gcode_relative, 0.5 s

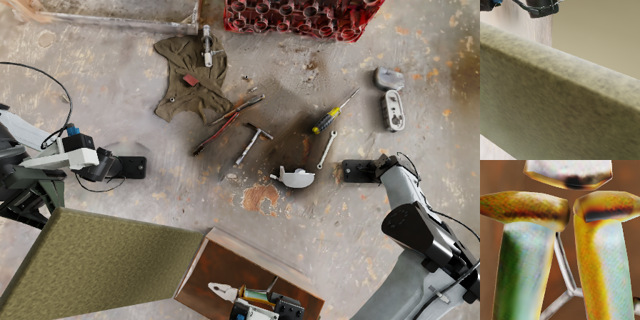R -341 -60 128, 2 31 -95, 93 -34 -9, 61. L -130 265 376, -72 -69 -6, -4 -4 100, 0. Camera -82 -3 715, 16 2 -99, 2 -100 -2

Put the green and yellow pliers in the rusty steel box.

T1 G91 G1 X0.8 Y-0.8 Z-83.5 A-2.5 B1.2 C-0.2 S20.2
